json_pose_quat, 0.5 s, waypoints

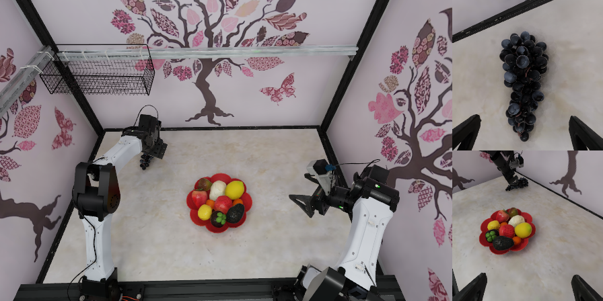R 236 -286 274, 58 68 -44, 75 -66 -2, 92. L 555 265 90, 54 19 -82, -17 -93 -33, 93. Camera -126 -54 888, 64 -1 -77, -2 -100 0
{"right": {"position": [0.236, -0.286, 0.274], "rotation": [0.225, -0.774, -0.348, -0.479], "gripper": 0.092}, "left": {"position": [0.555, 0.265, 0.090], "rotation": [0.138, -0.945, 0.131, -0.268], "gripper": 0.093}}

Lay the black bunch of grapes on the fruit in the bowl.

{"right": {"rotation": [0.225, -0.774, -0.348, -0.478], "gripper": 0.093}, "left": {"position": [0.585, 0.279, 0.063], "rotation": [0.029, -0.932, 0.119, -0.342]}}
